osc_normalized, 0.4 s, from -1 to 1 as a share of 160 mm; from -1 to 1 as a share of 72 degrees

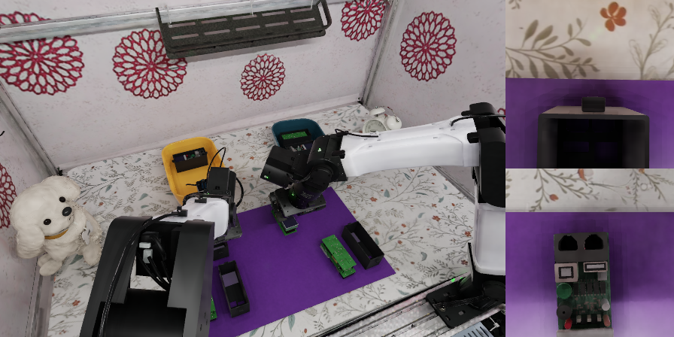R 310 -8 75, 37 -1 -93, -2 -100 0, 68. L 335 181 37, 45 -1 -89, -2 -100 0, 54. Camera -80 239 651, 67 -25 -69, -36 -93 0

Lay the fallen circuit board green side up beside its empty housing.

[0.001, -0.004, 0.002, -0.001, -0.001, -0.005, -0.48, -0.001, -0.001, 0.005, 0.000, 0.000, 0.000, -0.18]
